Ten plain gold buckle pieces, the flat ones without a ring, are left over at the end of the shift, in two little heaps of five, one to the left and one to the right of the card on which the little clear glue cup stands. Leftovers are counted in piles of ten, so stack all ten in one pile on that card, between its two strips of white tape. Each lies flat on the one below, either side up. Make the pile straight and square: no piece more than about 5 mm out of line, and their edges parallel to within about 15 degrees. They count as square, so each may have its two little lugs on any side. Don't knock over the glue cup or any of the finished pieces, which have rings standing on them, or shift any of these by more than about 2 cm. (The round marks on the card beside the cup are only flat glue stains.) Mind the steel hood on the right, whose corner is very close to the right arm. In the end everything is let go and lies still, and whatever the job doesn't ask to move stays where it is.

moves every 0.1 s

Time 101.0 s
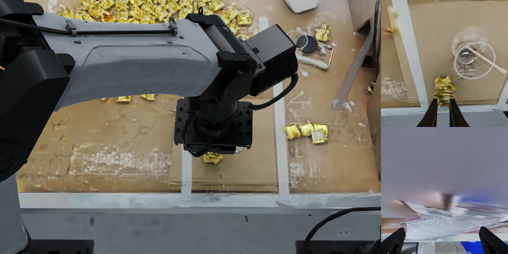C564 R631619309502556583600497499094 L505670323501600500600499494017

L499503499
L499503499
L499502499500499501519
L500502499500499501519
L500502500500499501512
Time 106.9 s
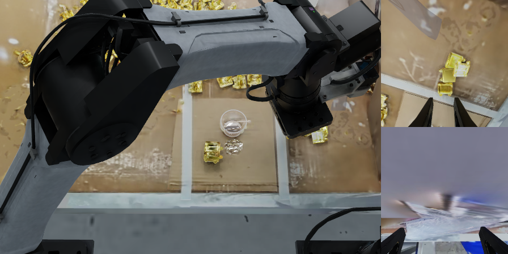C564 R631619309502556583600497499094 L538672335515599506532501405028

L499516498500497500500
L497517497499497501500
L496517496499497501500
L496516497499497501500
L496515497499497501500
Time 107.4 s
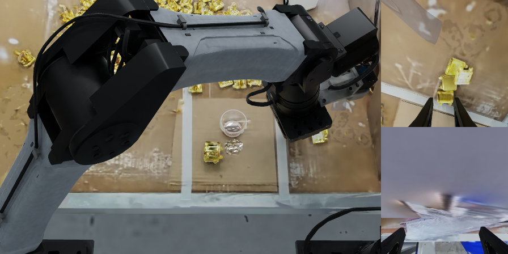C564 R631619309502556583600497499094 L538676335516598507533501406028

L496513497499497501500
L496511497499497502500
L496510497499498502500
L495509496499498502500
L495508497499498502500
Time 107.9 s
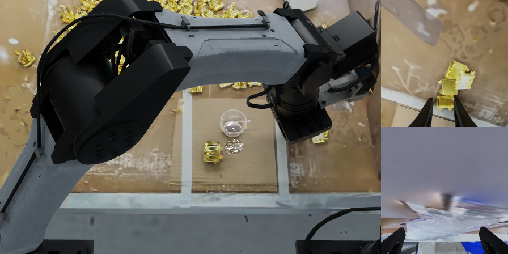C564 R631619309502556583600497499094 L539677335517598507533501406028

L495507497499498502500
L495507497499498502500
L495507497499498502500
L495507497499498502500
L495507497499498502500
L495507497499498502500
L494506497499498502500
L495505497
L497503498
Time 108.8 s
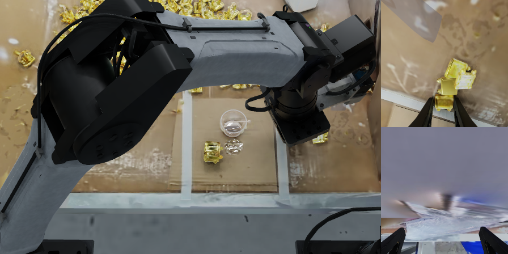C564 R631619309502556583600497499094 L538678334516599506535501406028

L498502500
L498502500
L498502500
L498502500
L498502500
L498501500
L498502500
L498501500
L498501500
L498502500
L498502500
L498501500
L498501500
L498501500500500501482
L498501500500500501482
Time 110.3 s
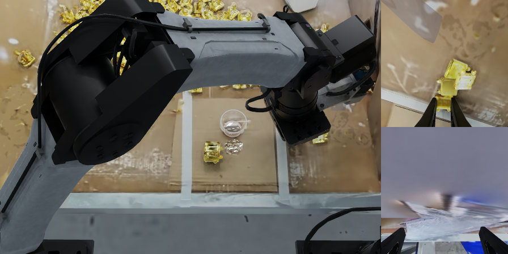C564 R631619309502556583600497499094 L538678334516599507535501406019

L498501499500500501490
L498502500500500501494
L498501500500500501494
L498501499500500501494
L502489501500500499504
L505476504501500497500
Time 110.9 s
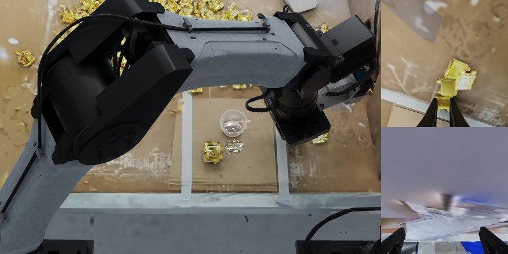C564 R631619309502556583600497499094 L538678334516599507535501406017

L501469502501504498490
L497464501501507499504
L486461496500513500500
L476458493500518500500
L466454490500521498490
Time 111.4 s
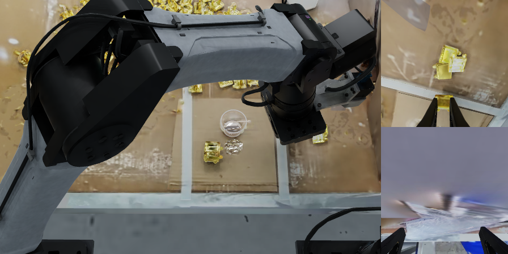C564 R631619309502556583600497499094 L534673332513599504525500403017

L457456489500523498490
L450463488500522498504
L450469488500521498500
L453476486500518498500
L458480488501516498490
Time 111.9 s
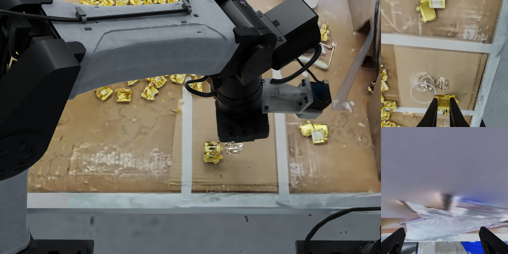C564 R631619309502556583600497499094 L515665327512599500504499400017

L467484490501513497490
L474487492501510497504
L484490496501507496500
L491493498501505496500
L497494501501504495500
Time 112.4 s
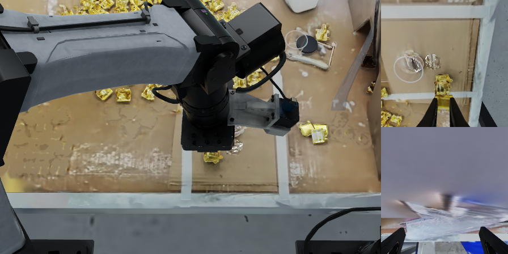C564 R631619309502556583600497499094 L505665323510599498495498400017

L501494502501503495500
L502492503501502495500
L502491503501502495500
L501491502501501496490
L501491502501501496504
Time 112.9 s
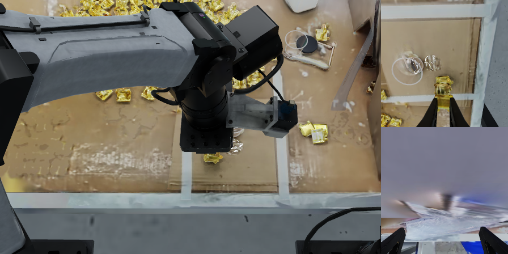C564 R631619309502556583600497499094 L505666323511599498494499400017

L501490502501501496500
L501490502500501496500
L500490501500501496500
L500490501500501497500
L500490501501501497500
L500489501501501497500
L500489501501501497500
L500490501501501497500
L500489501501501497500
L500489501501501497500
L500489501501501497500
L500489501501501497500
L500490501501501497500
L500490501500501497500
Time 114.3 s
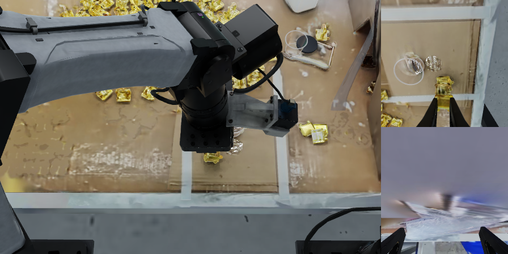C564 R631619309502556583600497499094 L506666323512599499494499400017

L500492501500501497500
L500495501
L500495501
L500495500
L500495500500501498490
L500495500500501499504
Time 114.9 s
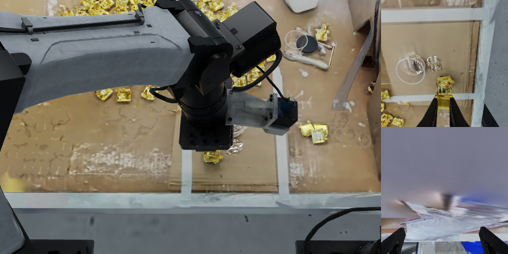C564 R631619309502556583600497499094 L506665324513599499494499400017

L500495500
L500495500
L500495501
L500499501500501497500
L500504500500501497500
L500508500500501497490
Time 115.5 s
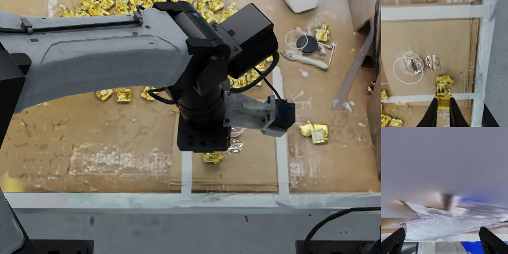C564 R631619309502556583600497499094 L505666323513599498493499400017

L501509500501501496504
L503507501501501496500
L503506502501501496500
L504503503501501496500
L504503503501501497500
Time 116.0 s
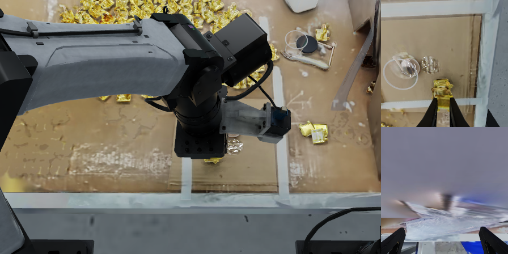C564 R631619309502556583600497499094 L505670323515599498493499400017

L503501502
L502500502
hold
hold
hold
hold
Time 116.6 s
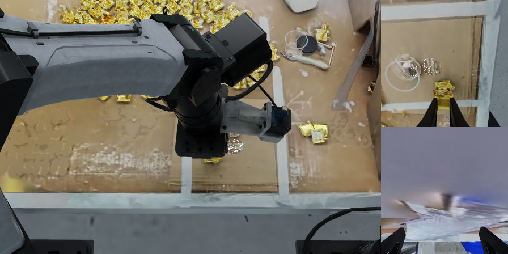C564 R631619309502556583600497499094 L505670323516599499492500400017

L502500501
L503499501
L502499501
L502499501
L502499501
L502498501
L502499501
L502499501500500499490
L502498501500500499504
L502499501
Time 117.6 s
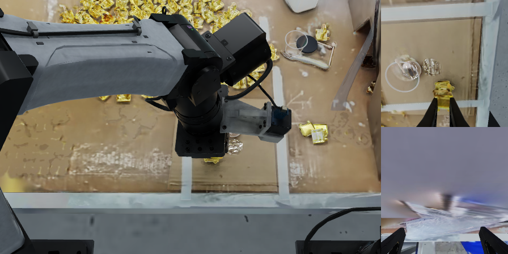C564 R631619309502556583600497499094 L505670323517599498492500400017

L502499501
L502499501
L501499501
L501499501
L501499501
L501499501
L501499501
L501499501
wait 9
L501499501500500500519
L501499501501500500518
L501499501501500500512
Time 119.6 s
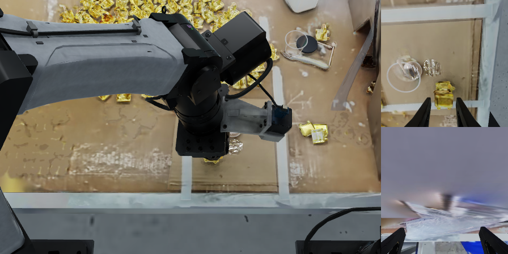C564 R631619309502556583600497499094 L506670323517598498492500400034

hold
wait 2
L504489503501500499500
L507478505503500497500
L506478504501492499500
L501483499498483502500
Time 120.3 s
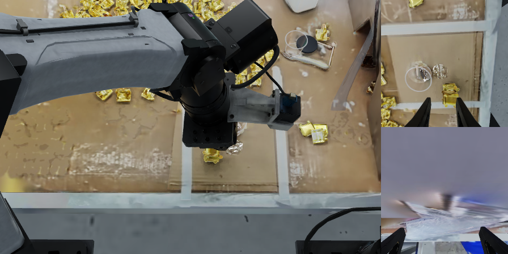C564 R631619309502556583600497499094 L509665326521598501495503400034

L500493496493468506500
L501500495490456509500
L511503496488446509494
L518507498486439508494
L523509500485435507500
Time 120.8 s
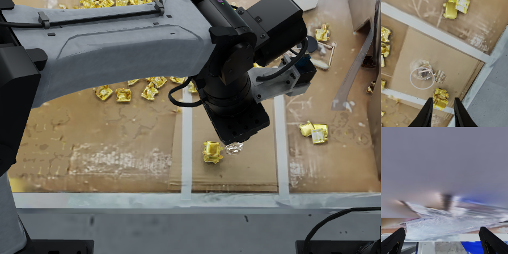C564 R631619309502556583600497499094 L516661327518598501546492411029

L527509501485433506500
L532510502486435504500
L535511501487438503500
L536514501488443502500
L536515501489448501500
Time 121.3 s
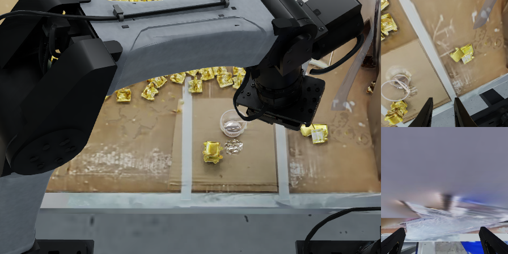C564 R631619309502556583600497499094 L533662330520598500592481465029

L533517501490456501500
L531518501492462502500
L526518500493470502500
L521519499494475503500
L513520497496482504500
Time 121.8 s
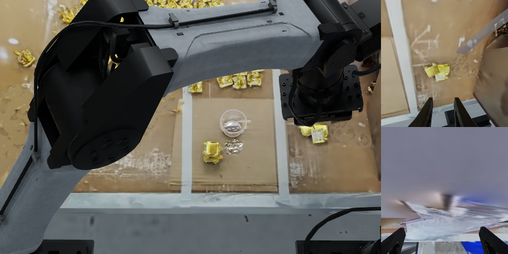C564 R631619309502556583600497499094 L546664332524597501597476501029

L509520497497486504500
L502521496497491505500
L499522498498494505500
L498522499499496505500
L498521498500497504500
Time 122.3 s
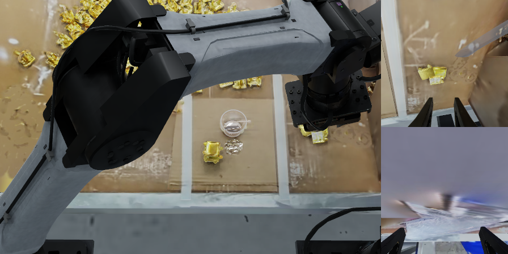C564 R631619309502556583600497499094 L549667332524597501596476511029

L498520499500497504500
L497519498500498504500
L495519497500498505500
L494520497499498505500
L493520496499498506500
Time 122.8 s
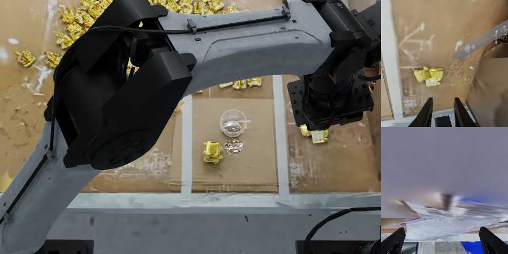C564 R631619309502556583600497499094 L550667333526597502596474512029

L493520496499498506500
L493520496499498506500
L493520496499498506500
L493520496499499506500
L493520496499499506500
L493518496500499505500
L494513497500499505500
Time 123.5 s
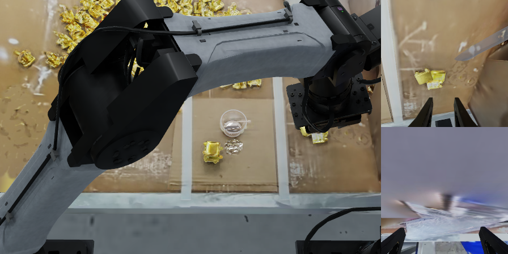C564 R631619309502556583600497499094 L550669333524597501596476513029

L494512497500499504500
L494511497500499504500
L494511497500499504500
L494511498500499504500
L494511498500499504500
L494510497500499504500
L495510497500499504500
L495510497500499504500
L494510498500499504500
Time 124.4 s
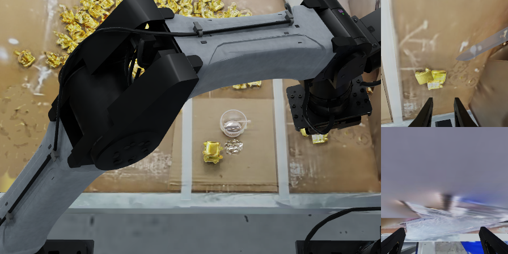C564 R631619309502556583600497499094 L550670332524597501596476513029

L494510498500500504500
L494510498500500504500
L494510498500500503500
L494510498500500503500
L495509498500500503500
L496507499
L497506499
L497507499
L497508500501496502500
L498510501502493501500
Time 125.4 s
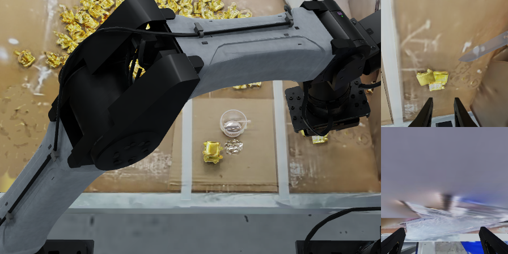C564 R631619309502556583600497499094 L549671332523597501596477514029

L497511500502493501500
L497509500501495501500
L499504500501497501500
L499502501
L498502501
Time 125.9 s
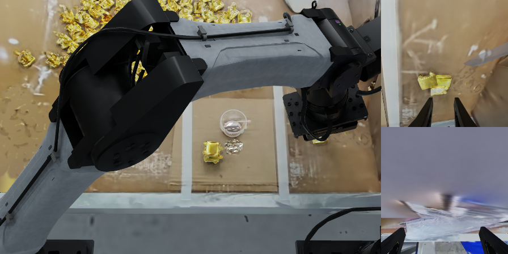C564 R631619309502556583600497499094 L549673332523597503596477519029

L498502500
L498502500
L498502500
L498502500
L498502500
L498502500
L498502500
L498502500
L498502500
L498502499
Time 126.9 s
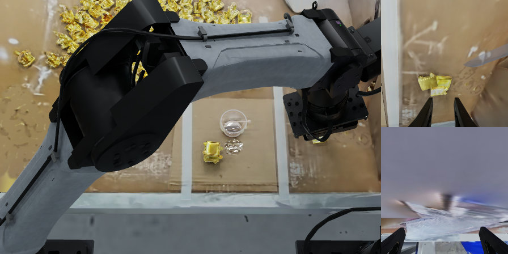C564 R631619309502556583600497499094 L549673332522597504595477519029

L498502499
L498502499
L499502499
L499501499
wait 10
L498505499
L497509499
L498510499
L501507501
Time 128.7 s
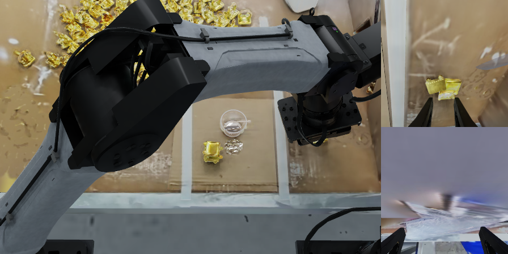C564 R631619309502556583600497499094 L547676331520598503596480519029

L504505503
L503505502
L503505502
L503505502
L504504503
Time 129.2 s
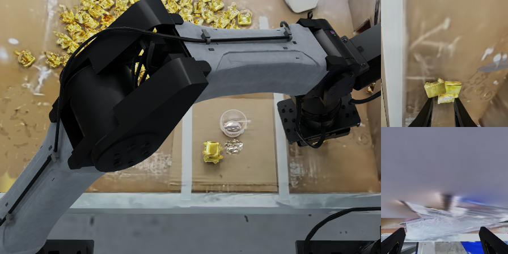C564 R631619309502556583600497499094 L547677332521598504596479519029

L504504503
L503504502
L503503502
L503502502
L503502502
L503502502
L503502502
L503502502
L503502502
L504498502
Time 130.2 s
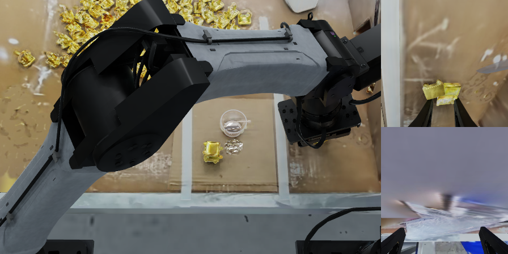C564 R631619309502556583600497499094 L547677332521598504596478519029

L503494502
L503493502
L502493501
L500493501
L500493500
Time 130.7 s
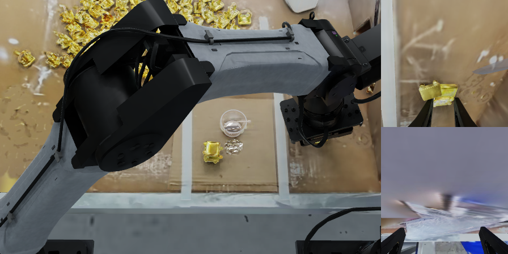C564 R631619309502556583600497499094 L548677332522597504596478519029

L500493500
L500493500
L500493500
L500493500
L500493500
L500493501
L500495500
L499496500
L499497500
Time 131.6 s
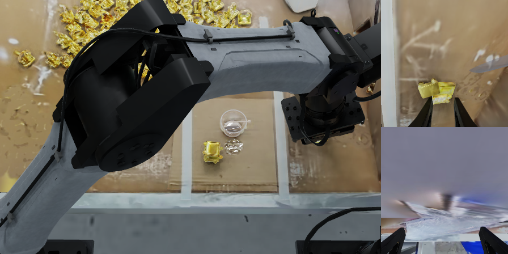C564 R631619309502556583600497499094 L549676332522597504596478519029

L499497500
L500497500
L500497500
L500497500
L500497501
L500497500
L500497501
L500497500
L500497500
L500497501
L500497500
L500497501
L500497501
L500497500
L500497501
L500497501
L499501500
L499504500
L499505500
L498507500
L497506500
L497507499
L496507499
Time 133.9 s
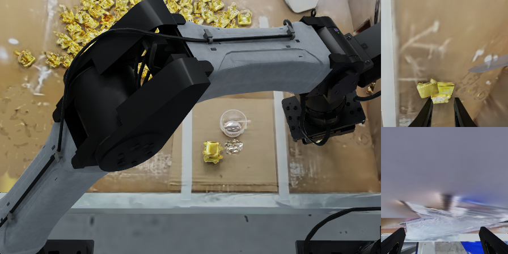C564 R631619309502556583600497499094 L549676333522597505595477519029

L496507499
L496506499
L496506499
L497505499
L498504500
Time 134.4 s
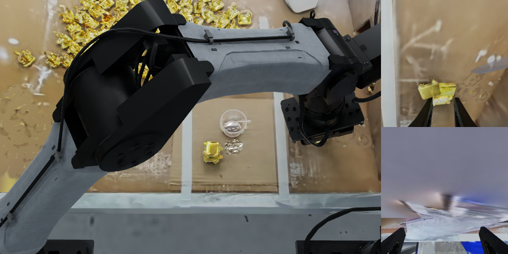C564 R631619309502556583600497499094 L548677332522597504596478519029

L498504500
L498503500
L498502500
L499502500
L499502500
L499502500
L499502500
L499502500
L499502499
L499502499
L499502499
L499502500500500501481
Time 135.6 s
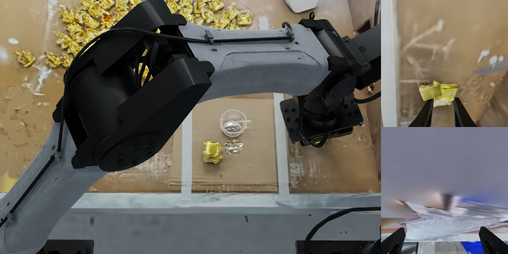C564 R631619309502556583600497499094 L548677332522597504596478519024

L499502500500500501481
L499501500500500501491
L499500500500500501495
L499500500500500501495
L499500500500500501495
L499500500500500501505
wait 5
L504487502501500498500
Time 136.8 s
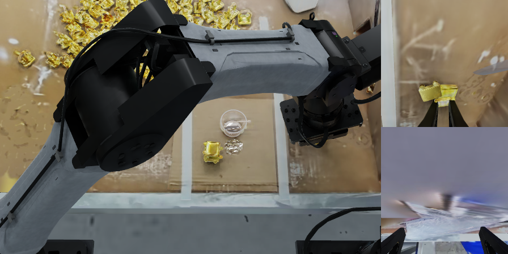C564 R631619309502556583600497499094 L548678332522597504596478519015

L507473504502500496500
L503468503499502497500
L499465501497504499500
L485466497493507501500
L473468493490509503500
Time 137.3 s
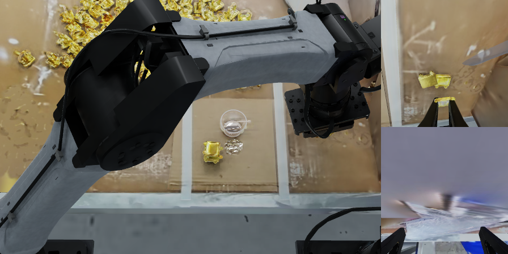C564 R631619309502556583600497499094 L547672332519598500597481516015

L459467491488511503500
L454459490488513502500
L449455486489513500500
L445457483489514499500
L442466481490513499500
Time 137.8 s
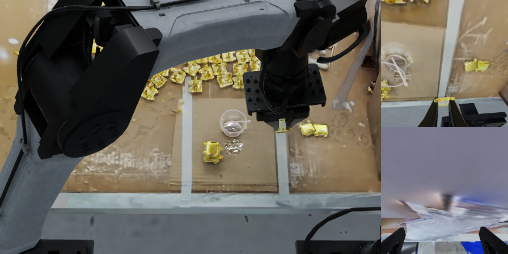C564 R631619309502556583600497499094 L529665330511598485599490507015

L443472482490512499500
L449478484492510498500
L455481485494508498500
L465484486496507497500
L474486488497506496500
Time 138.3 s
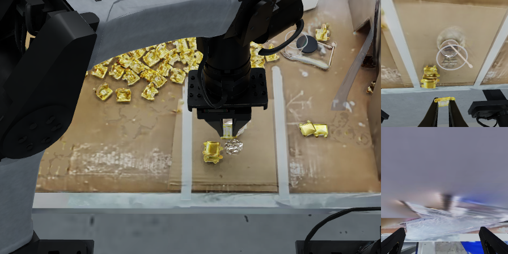C564 R631619309502556583600497499094 L510662326506597475600494499015

L484489491498504495500
L490492494499503495500
L496493495500502495500
L500493497501501494500
L502492498501500494500
